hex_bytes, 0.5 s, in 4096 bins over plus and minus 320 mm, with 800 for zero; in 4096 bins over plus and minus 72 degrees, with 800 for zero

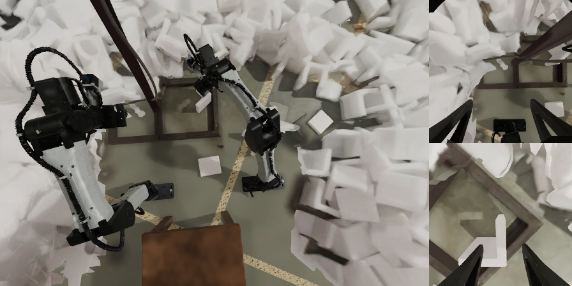R -19 765 399, -27 93 25, 68 0 73, 61. L -318 580 199, -4 89 45, 100 2 6, 94. Camera 876, 4 98 18, 100 -4 0

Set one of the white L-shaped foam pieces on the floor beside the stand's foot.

7E37FC8E98018007FF57B800800800800800800000
